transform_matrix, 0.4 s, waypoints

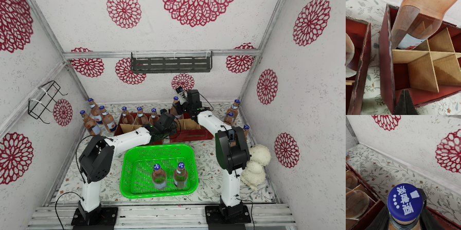R 539 -85 221, 73 52 -45, 58 -81 0, 40. L 421 -56 138, 66 -33 -67, -6 -92 38, 0. Camera -128 -63 865, 67 0 -74, -1 -100 -1
right matrix: 0.361 0.583 0.728 0.539 0.263 -0.813 0.520 -0.085 0.895 0.004 -0.446 0.221; gripper: 0.040
left matrix: 0.746 -0.064 0.662 0.421 0.212 -0.921 -0.328 -0.056 0.631 0.385 -0.674 0.138; gripper: 0.000

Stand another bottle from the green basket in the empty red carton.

right matrix: 0.371 0.583 0.723 0.546 0.268 -0.812 0.518 -0.082 0.889 0.001 -0.458 0.174; gripper: 0.000
left matrix: 0.775 -0.055 0.629 0.414 0.179 -0.936 -0.302 -0.051 0.606 0.347 -0.716 0.123
